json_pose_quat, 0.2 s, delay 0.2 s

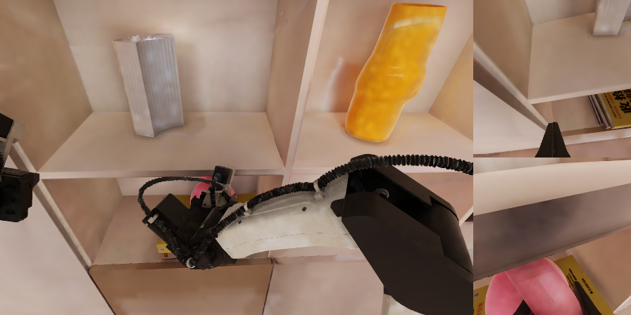R 328 -29 251, 92 -33 -21, -35 -93 -7, 34. L 256 306 376, 90 -1 -45, -9 -98 -15, 0. Camera -75 -16 663, 80 -7 -60, -6 -100 3
{"right": {"position": [0.328, -0.029, 0.251], "rotation": [0.085, 0.760, -0.163, 0.623], "gripper": 0.034}, "left": {"position": [0.256, 0.306, 0.376], "rotation": [0.041, -0.846, 0.078, -0.525], "gripper": 0.000}}

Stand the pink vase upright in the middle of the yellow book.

{"right": {"position": [0.326, -0.028, 0.249], "rotation": [0.090, 0.760, -0.160, 0.623], "gripper": 0.000}}
